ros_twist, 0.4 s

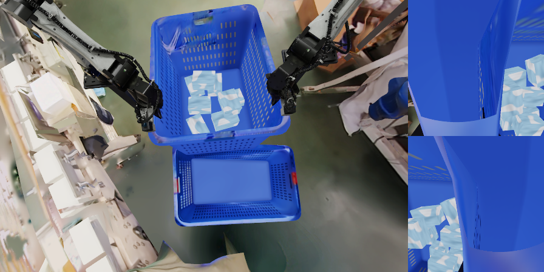R 203 -205 883, 32 16 -93, 7 -99 -14, 9. L 190 260 882, 35 -12 -93, -2 -99 12, 10. Camera 460 15 1632, -21 -6 -98, 7 99 -7

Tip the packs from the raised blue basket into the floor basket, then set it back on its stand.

right_twist: {linear: {x: 0.073, y: 0.007, z: 0.145}, angular: {x: 0.01, y: -0.37, z: 0.02}}
right_gripper: {position: 0.000}
left_twist: {linear: {x: 0.076, y: 0.000, z: 0.145}, angular: {x: 0.01, y: -0.39, z: -0.01}}
left_gripper: {position: 0.000}
